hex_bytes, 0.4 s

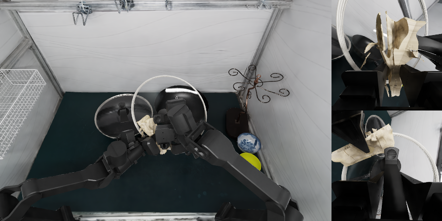R 22 551 423, -31 52 80, -11 -85 51, 27. L -44 631 410, 63 11 77, 61 -68 -41, 18. Camera 890, 0 76 65, 100 0 0

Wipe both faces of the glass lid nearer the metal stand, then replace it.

800800800800800800FFF80480B7E47F681A7B6FFF
